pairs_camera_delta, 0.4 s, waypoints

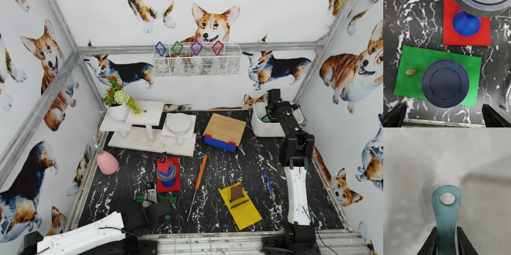R 471 -64 1110, 42 12 90, 25 94 -24, 24. L -145 324 766, -3 18 98, 100 -8 4, 91. Camera 884, -1 -65 -76

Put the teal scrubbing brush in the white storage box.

R: position x=+6 y=+14 z=+18 rotation rx=-1.2 ry=+0.9 rz=+0.6 grip=-24
